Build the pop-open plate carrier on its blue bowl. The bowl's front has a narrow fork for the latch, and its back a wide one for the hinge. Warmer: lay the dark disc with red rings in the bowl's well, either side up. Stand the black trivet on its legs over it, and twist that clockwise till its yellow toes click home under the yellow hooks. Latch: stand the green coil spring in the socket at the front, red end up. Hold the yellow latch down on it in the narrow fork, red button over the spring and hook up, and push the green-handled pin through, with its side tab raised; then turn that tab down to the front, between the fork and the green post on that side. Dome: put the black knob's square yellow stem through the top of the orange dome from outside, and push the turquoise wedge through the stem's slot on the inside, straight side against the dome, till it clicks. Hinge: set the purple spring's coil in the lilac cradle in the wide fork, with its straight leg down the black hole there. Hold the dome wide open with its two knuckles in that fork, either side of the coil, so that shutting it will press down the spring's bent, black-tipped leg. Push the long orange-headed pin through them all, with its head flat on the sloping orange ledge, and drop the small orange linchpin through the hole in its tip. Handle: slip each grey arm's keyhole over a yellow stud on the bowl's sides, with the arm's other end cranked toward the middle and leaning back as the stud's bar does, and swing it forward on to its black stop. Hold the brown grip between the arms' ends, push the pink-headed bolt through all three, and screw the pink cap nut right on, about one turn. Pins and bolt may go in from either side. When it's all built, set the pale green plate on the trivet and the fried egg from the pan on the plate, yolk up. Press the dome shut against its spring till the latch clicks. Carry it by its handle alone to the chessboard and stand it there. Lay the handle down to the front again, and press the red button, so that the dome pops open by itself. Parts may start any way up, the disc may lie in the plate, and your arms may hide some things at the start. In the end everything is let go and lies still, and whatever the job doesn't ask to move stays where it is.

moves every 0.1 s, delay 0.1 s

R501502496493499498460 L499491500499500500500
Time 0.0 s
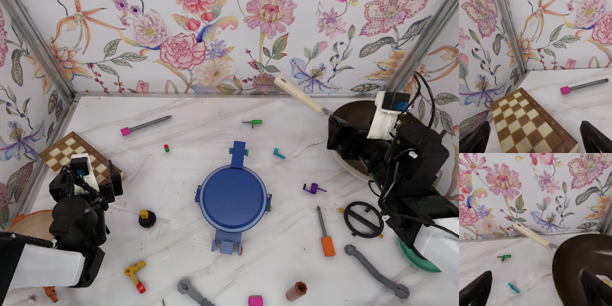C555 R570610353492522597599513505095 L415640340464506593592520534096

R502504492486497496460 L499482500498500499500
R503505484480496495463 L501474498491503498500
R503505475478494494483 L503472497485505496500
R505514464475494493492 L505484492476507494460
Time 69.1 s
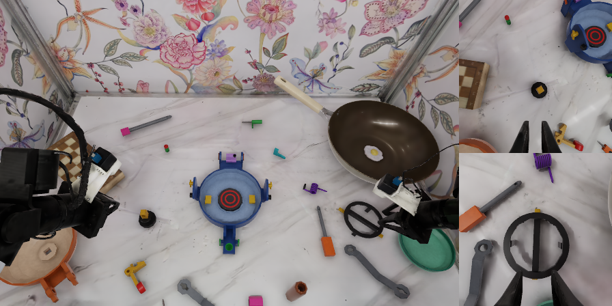C555 R595657315461588528559501581032 L442633311527583550588500453014

R495509505502503501500
R494509505502502502500
R495506504502502502500
R495504503
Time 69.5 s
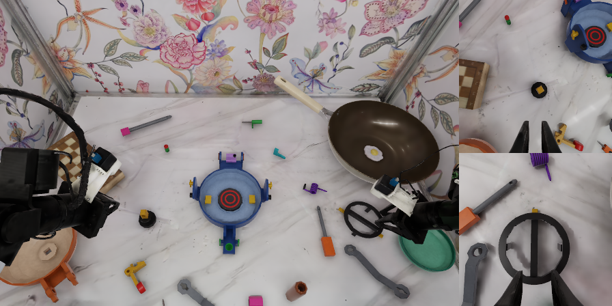C555 R595660316461588529561501579032 L442633311527583550588500453014

R495501503
R494501502
R494501501
R494501501
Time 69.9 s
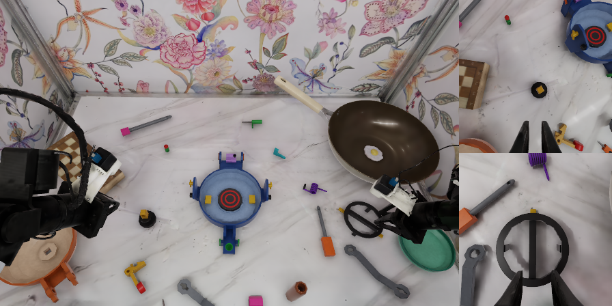C555 R594660317461587529561501579031 L442633311527583550588500453014

R496500501
R498498502
R500497502
R500497501
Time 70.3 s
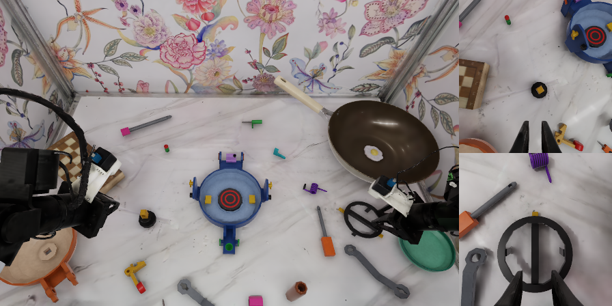C555 R593661317460587530562501579031 L442633311527583550588500453014

R500497500
hold
hold
hold
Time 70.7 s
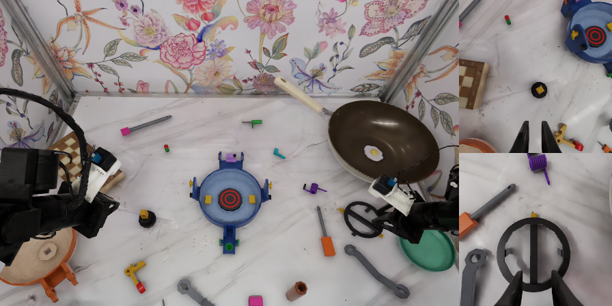C555 R594660317461586531562500579031 L442633311527583550588500453014

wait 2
R499508507501501499500
R498514513503502498500
R499517516504503498500
R500517514502503498500
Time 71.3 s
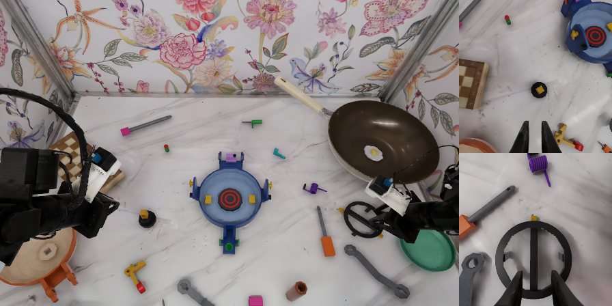C555 R592662318461586533562498579031 L442633311527583550588500453014

R500516511
R498516508500501499500
R500513505
R501512503498501500500
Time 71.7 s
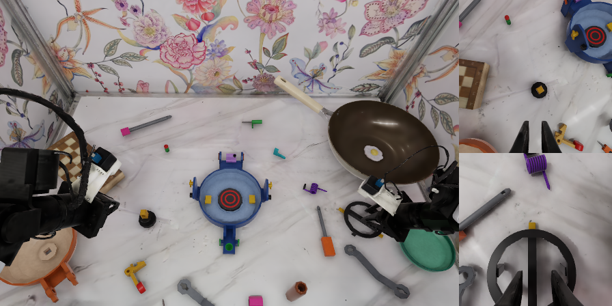C555 R590666320461586534562498578031 L442633311527583550588500453014

R500512502
R498512500497500500500
R497512497496499500500
R498510496496499501500
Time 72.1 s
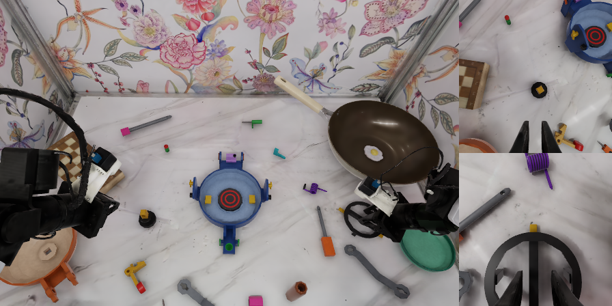C555 R589667320460586533562499578031 L442633311527583550588500453014

R500509497497499500500
R501508497
R501507498
R501507499
